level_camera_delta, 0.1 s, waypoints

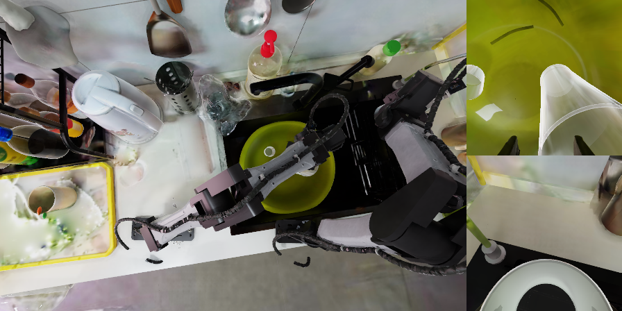R 520 594 228, 77 54 34, 41 -1 -91, 71. L 214 727 85, 17 99 0, 92 -16 -35, 44. Camera 873, -2 99 13, 100 2 0

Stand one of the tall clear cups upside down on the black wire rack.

R500500500500501500460 L498522498499500502500
